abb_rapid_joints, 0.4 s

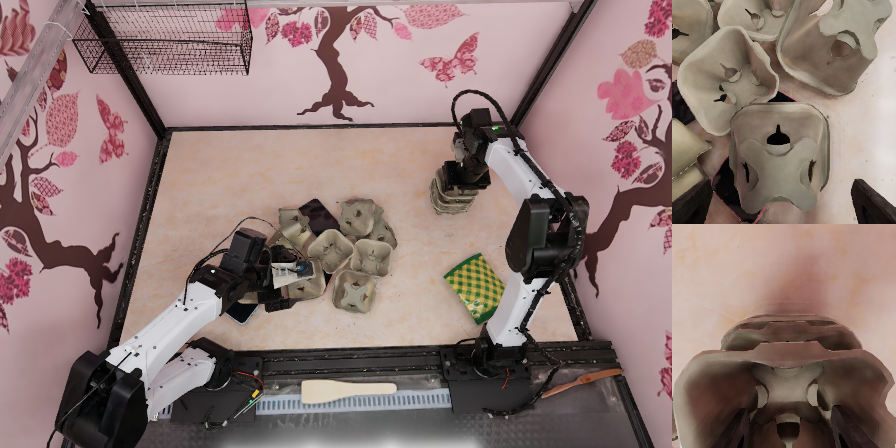R joints 2 112 95 -60 1 1, 424 -297 116, 22 -1 -98, 0 -100 1, 53. L joints -26 59 29 -27 23 53, 196 133 86, 27 -57 -78, -96 -12 -25, 92. Camera -126 47 917, 49 -2 -87, -4 -100 0
T_ROB_R: MoveAbsJ [1.6,111.9,94.8,-59.8,0.9,1.3], vmax, fine, tool0;
T_ROB_R: g_MoveTo 52.9;
T_ROB_L: MoveAbsJ [-26.4,59.0,29.3,-27.0,22.6,53.5], vmax, fine, tool0;
T_ROB_L: g_MoveTo 92.1;

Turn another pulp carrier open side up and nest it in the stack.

T_ROB_R: MoveAbsJ [1.8,112.8,91.1,-54.4,1.5,1.4], vmax, fine, tool0;
T_ROB_R: g_MoveTo 65.9;
T_ROB_L: MoveAbsJ [-28.5,62.5,26.3,-19.1,19.4,50.2], vmax, fine, tool0;
T_ROB_L: g_MoveTo 92.6;
